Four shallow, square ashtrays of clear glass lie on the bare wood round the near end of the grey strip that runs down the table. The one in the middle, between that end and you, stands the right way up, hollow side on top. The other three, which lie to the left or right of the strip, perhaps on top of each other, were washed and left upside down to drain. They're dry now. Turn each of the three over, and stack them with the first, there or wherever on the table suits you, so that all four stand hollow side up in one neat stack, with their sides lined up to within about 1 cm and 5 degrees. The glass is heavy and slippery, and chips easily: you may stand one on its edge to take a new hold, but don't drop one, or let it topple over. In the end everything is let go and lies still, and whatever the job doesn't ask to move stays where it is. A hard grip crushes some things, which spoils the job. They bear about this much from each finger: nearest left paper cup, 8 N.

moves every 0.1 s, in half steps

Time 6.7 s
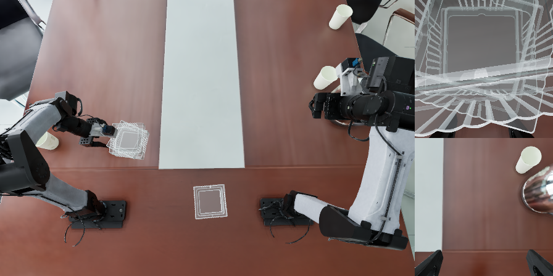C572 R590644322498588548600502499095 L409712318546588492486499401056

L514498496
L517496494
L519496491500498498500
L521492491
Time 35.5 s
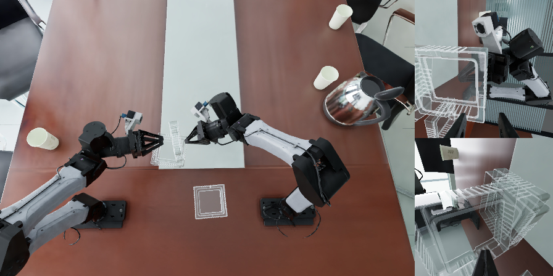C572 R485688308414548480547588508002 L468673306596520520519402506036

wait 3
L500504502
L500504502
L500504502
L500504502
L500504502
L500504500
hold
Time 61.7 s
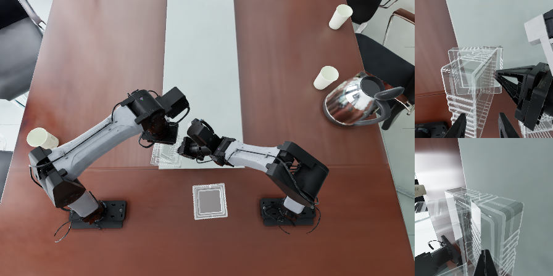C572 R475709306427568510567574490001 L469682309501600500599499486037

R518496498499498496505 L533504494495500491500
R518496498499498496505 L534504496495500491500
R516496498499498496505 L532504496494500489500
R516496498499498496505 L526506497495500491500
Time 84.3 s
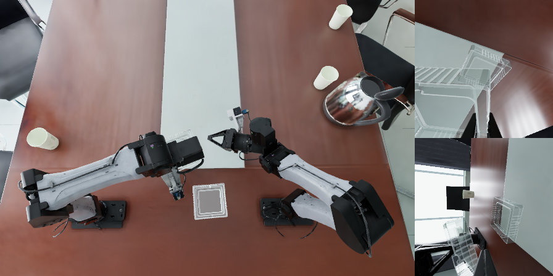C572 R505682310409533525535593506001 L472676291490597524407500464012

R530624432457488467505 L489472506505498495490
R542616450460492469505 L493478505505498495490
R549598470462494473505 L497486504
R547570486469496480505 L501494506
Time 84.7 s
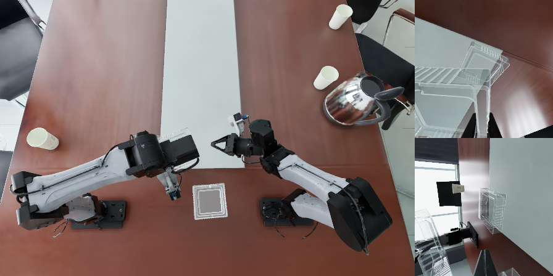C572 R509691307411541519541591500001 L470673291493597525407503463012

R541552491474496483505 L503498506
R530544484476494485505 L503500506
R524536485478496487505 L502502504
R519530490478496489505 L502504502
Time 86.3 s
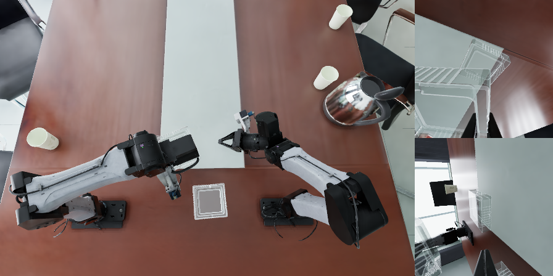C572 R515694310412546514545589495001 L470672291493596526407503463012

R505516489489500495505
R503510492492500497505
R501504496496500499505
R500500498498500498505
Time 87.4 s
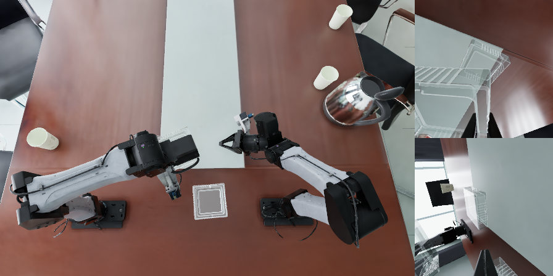C572 R516696309413548512547588490001 L470673291492596526407502463012

R500500500502500500505 L536528453489514495490
R500500500502500500505 L552538433485520492490
R500500502502500500505 L567548413480524488490
R500500502500500500505 L578554403476526485490
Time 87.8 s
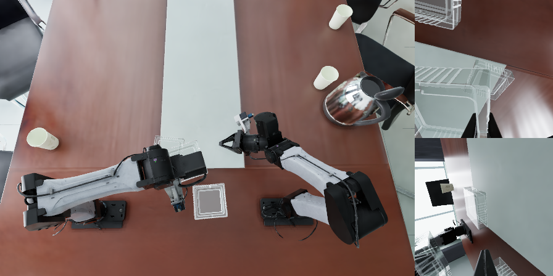C572 R516696309413548512547588491001 L477679281496598522404502473012

R500500502500502500505 L584556398474528485490
R500500500500500500505 L587556396472528483490
R500500500500502500505 L582550403474526483490
R500500502500502500505 L577546407474524485490
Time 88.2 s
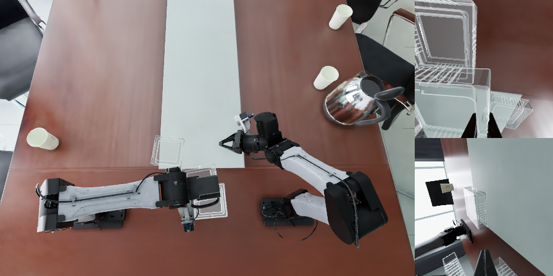C572 R515696309413548512547588491001 L488689267502599512401504487012

R500500502500502500505 L563534423476520487490
R502500502500502500505 L552526437480518488490
R502500500500502500505 L535510457485512490490
R500500500500500500505 L523500473489510491490
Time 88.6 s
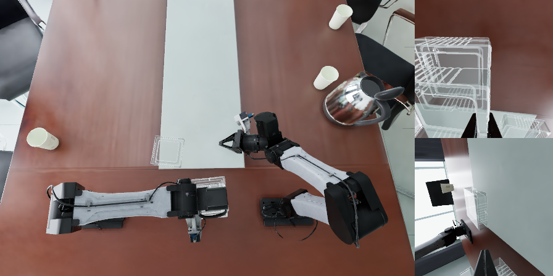C572 R515696309413548512547588491001 L494694260506600506400506492012

R500500500500500500505 L514494482489508493490
R502502498498500500505 L510494485491506495490
R502502500498500500505 L508494485492506497490
R500502498498500500505 L508494485492506497490
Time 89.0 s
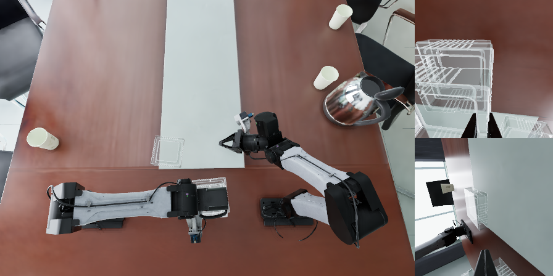C572 R515696309413548513547588492001 L494694259506600505400507493012

R500502498498500500505 L508494487494506497490
R500502498498500500505 L509494489496504497490
R500502498500500500505 L507494493
R500502498500500500505 L508494497
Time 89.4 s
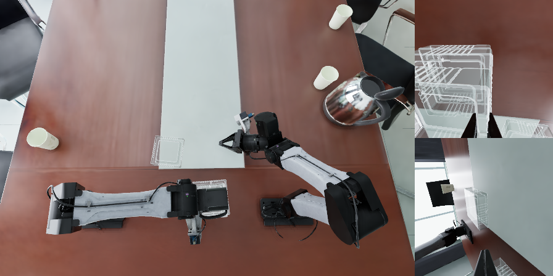C572 R515696309413548513547588491001 L495694258507600502400507495012

R500502498500500500505 L506494499
R502502498500500500505 L506496499
R502504498500500500505
R502502498500500500505
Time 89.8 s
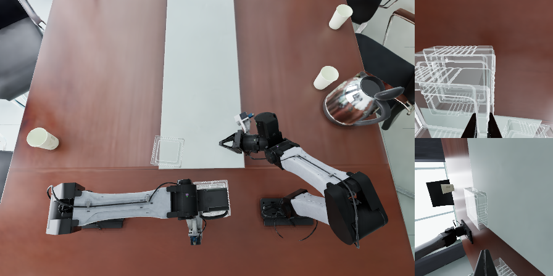C572 R516696309413548513547588491001 L495693257508600502400508495012

R500500500500500500505
R500498500500500500505
R500498500500500500505
R500498500500500500505 L494504499
R500498500500500500505 L489510495
R500498500500500500505 L483512492
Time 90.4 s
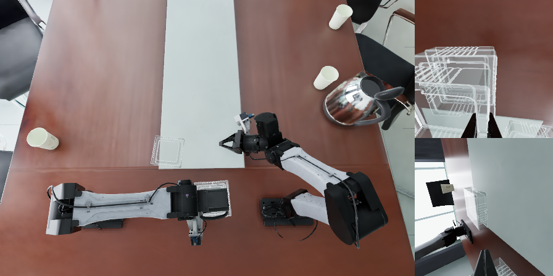C572 R516696309413548513547588491001 L496693257509600502401509495012

R500498500500500500505 L477516491
R500500500500500500505 L477510495
R500500500500500500505 L482504498
R500500500500500500505 L486504500501496494490
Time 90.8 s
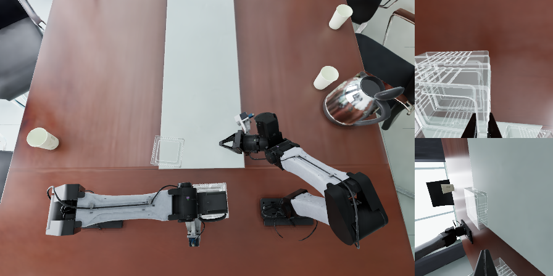C572 R516696309413548513547588491001 L494697256507600501400507496012

R500500500500500500505 L486504500501496494490
R500500500500500500505 L486500500
R500500500500500500505 L486496500
R500500500500500500505 L486494500
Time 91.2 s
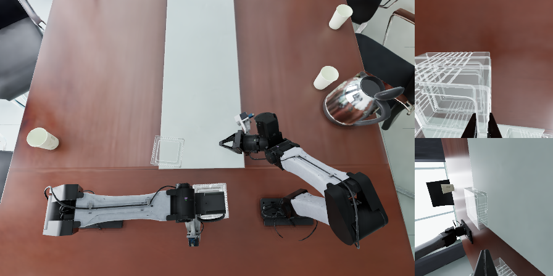C572 R516696309413548513547588491001 L494698256509600502400509496012

R500500500500500500505 L484494500
R500500500500500500505 L484494500
R500500500500500500505 L484494500
R500500500500500500505 L486494502
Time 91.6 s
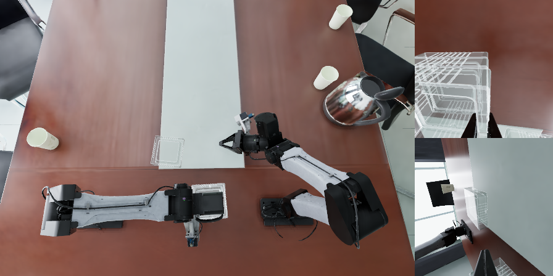C572 R516696309413548513547588491001 L494698256509600502401509496012

R500500500500500500505 L492494501
R500500500500500500505 L494496503
R500500500500500500505 L496500502
R500500500500500500505 L496502502
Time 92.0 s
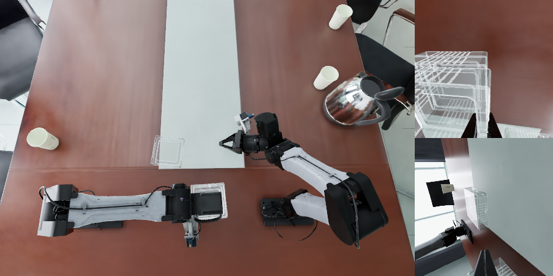C572 R516696309413548513547588491001 L493697256510600502401510495012

R500500500500500500505 L496502502
R500500500500500500505
R500500500500500500505 L498506502
R500500500500500500505 L498510500
R500500500500500500505 L500512500
R500500500500500500505 L502514500
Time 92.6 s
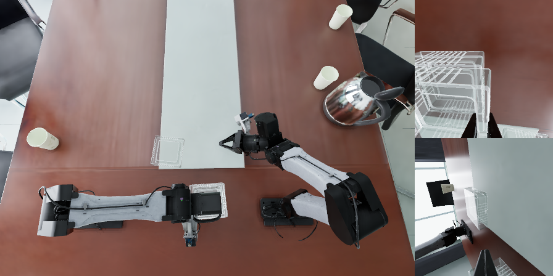C572 R516696309413548513547588491001 L492698256509600502401509495012

R500500500500500500505 L504514499
R500500500500500500505 L504516499
R500500500500500500505 L502518500
R500500500500500500505 L502520500
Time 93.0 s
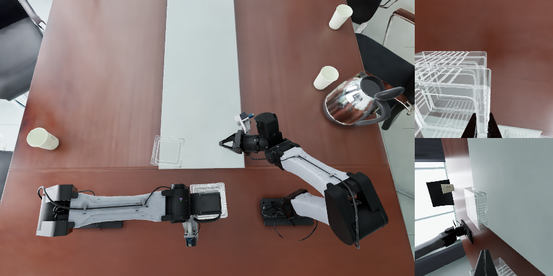C572 R516696309413548513547588491001 L493699256511599502401511495012

R500500500500500500505 L500522500
R500500500500500500505 L498522500
R500500500500500500505 L496522499
R500500500500500500505 L494522499499502506490
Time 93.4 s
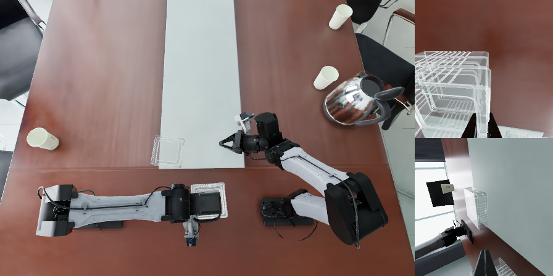C572 R516696309413548513547588491001 L493699256512599502401512495012

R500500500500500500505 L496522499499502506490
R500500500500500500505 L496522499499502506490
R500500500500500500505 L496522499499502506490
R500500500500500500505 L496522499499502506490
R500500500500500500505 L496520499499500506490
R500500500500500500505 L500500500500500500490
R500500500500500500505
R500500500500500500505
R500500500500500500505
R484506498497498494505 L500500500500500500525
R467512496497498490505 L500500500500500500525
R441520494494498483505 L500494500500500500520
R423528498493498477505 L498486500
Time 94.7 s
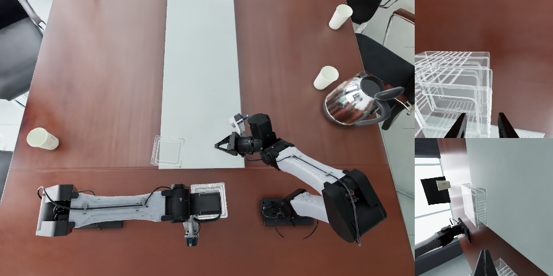C572 R510697306415552509551585492001 L493699256512599502401512495036

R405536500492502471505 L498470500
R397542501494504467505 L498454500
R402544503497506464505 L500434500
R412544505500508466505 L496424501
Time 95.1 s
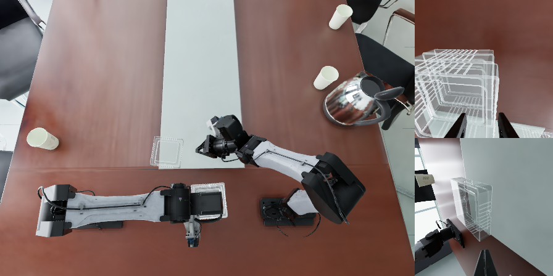C572 R492702304423564504563577493001 L495694256514599502401514495036

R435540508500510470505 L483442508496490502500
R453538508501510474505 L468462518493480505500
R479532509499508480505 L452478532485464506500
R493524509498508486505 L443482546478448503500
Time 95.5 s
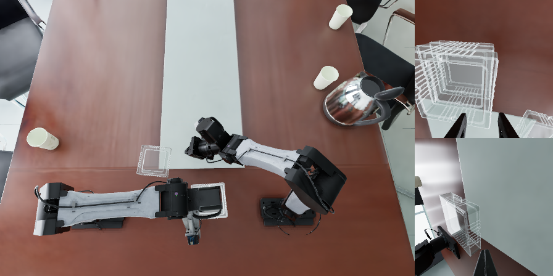C572 R484705304429571505570571493001 L493690260513599501402513485036

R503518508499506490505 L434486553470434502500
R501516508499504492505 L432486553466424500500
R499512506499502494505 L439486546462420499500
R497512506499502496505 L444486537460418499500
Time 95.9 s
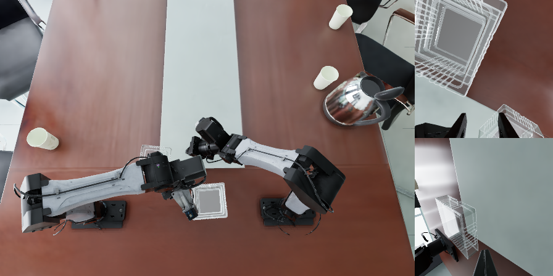C572 R484706304431572506572569491001 L483689271514599493415509448036

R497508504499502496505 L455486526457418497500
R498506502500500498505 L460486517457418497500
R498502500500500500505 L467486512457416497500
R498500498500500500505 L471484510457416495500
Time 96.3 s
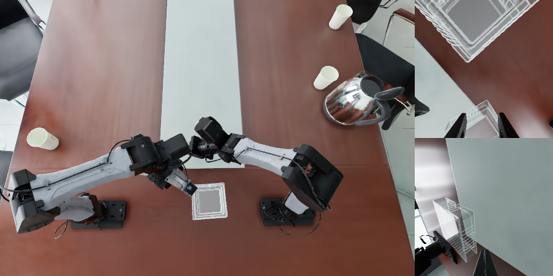C572 R484707305432573506573568491001 L476690277519597483444497417036

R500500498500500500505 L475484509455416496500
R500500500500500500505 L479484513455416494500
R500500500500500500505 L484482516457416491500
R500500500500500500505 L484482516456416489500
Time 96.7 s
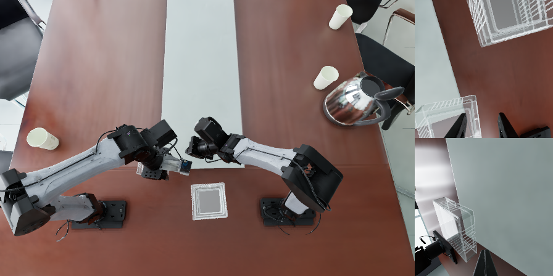C572 R484707304432573506573568491001 L471690281528593476483480404036

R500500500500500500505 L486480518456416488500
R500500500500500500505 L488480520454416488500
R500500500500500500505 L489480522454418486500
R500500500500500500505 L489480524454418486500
